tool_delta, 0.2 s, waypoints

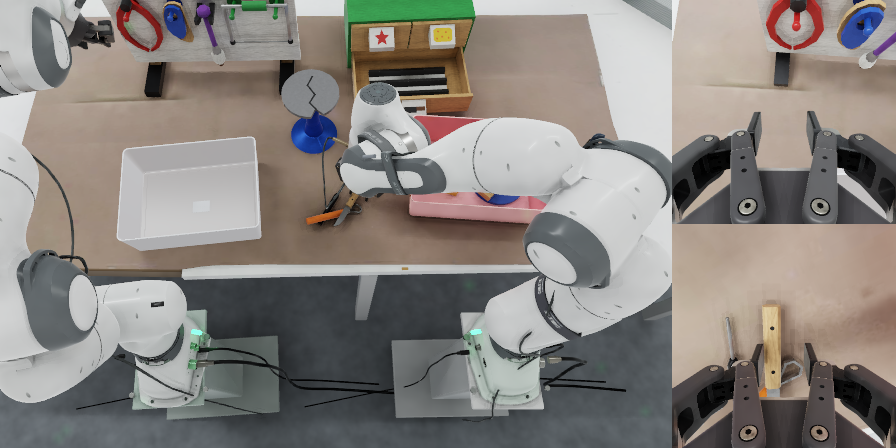R 50 1080 527, -6 99 -11, 89 1 -46, 40. L -497 767 717, -4 87 49, 100 0 8, 44. Camera 1110, -1 92 38, 100 1 0

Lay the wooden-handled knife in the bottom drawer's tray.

R506493519498501499499 L500500500500500500499
